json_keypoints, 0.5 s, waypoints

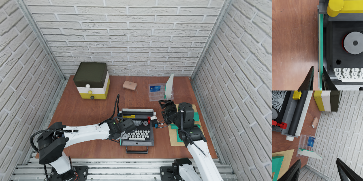R 286 -212 246, 80 41 -44, 34 28 90, 74. L 211 33 66, 39 0 -92, -2 -100 -1, 18. Camera -124 -56 905, 63 -1 -78, 0 -100 1
{"right": {"points": [189.7, -261.2, 298.5, 269.7, -225.3, 204.0, 302.0, -198.8, 288.2]}, "left": {"points": [163.6, 32.9, 175.9, 210.5, 14.4, 65.3, 211.3, 52.4, 65.9]}}

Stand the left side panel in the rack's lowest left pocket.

{"right": {"points": [189.4, -260.8, 298.5, 269.6, -224.7, 204.2, 301.3, -197.5, 288.7]}, "left": {"points": [165.5, 28.3, 177.0, 212.3, 7.8, 66.8, 213.1, 44.4, 66.5]}}
